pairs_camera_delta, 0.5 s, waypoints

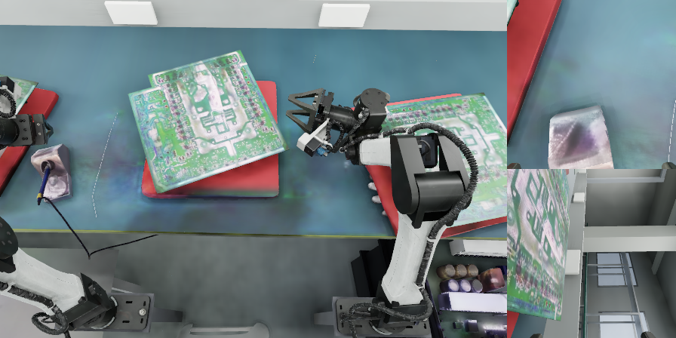R 94 -153 800, -95 -28 13, 0 -43 -90, 58. L -533 -89 781, -7 -10 99, 99 -8 6, 83. Camera 820, 0 -43 -90

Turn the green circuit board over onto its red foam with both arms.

R: position x=+0 y=+0 z=+0 grip=-1 | L: position x=+33 y=-55 z=+31 rotation rx=+15.0 ry=+4.1 rz=+27.3 grip=-3
